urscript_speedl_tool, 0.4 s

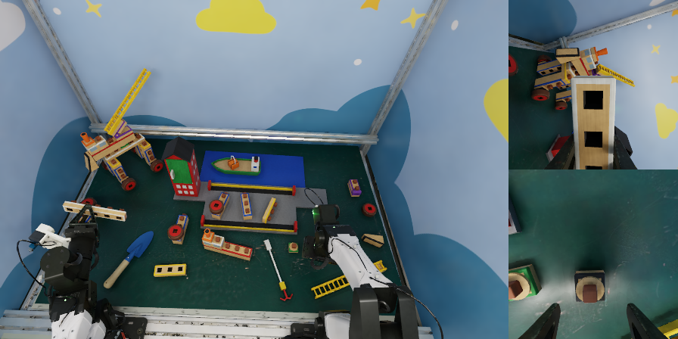R 235 861 341, 7 98 20, 98 -3 -21, 61. L -442 685 386, -19 -4 98, 26 -97 1, 31. Camera 901, 3 78 62, 100 -3 0

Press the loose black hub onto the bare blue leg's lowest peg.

speedl(in_tool([-0.001, 0.000, 0.023, 0.02, 0.01, 0.01]), a=5) # right
rq_move(84) # right
speedl(in_tool([0.000, 0.000, 0.000, 0.00, 0.00, 0.00]), a=5) # left
rq_move(255) # left
